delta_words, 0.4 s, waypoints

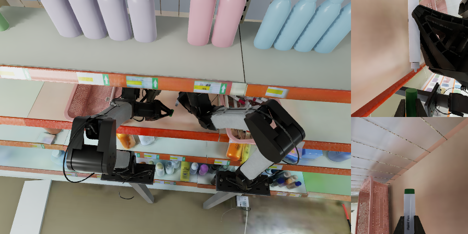R 39 732 517, -37 49 79, 60 77 -20, 12. L -16 734 423, 85 49 18, 52 -83 -20, 13. Camera 844, 1 88 48, 100 -1 0

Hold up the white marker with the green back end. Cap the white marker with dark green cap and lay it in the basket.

R left 9 up 1 near 5 tipaway 3 cw 4 close 12 L left 13 down 6 near 24 tipnear 1 cw 3 tipright 4 close 13
